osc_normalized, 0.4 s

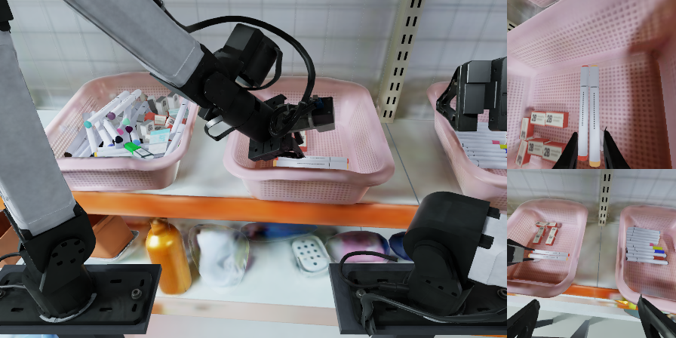R 108 -271 234, 84 3 -54, 3 -100 -1, 92. L 256 -82 71, 30 -65 -70, -89 7 -46, 22. Camera -246 -16 425, 78 2 -62, 1 -100 -2

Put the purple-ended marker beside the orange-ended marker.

[0.000, 0.000, 0.000, 0.000, 0.000, 0.000, -1.00, 0.140, 0.516, 0.232, -0.264, 0.257, 0.578, 0.51]
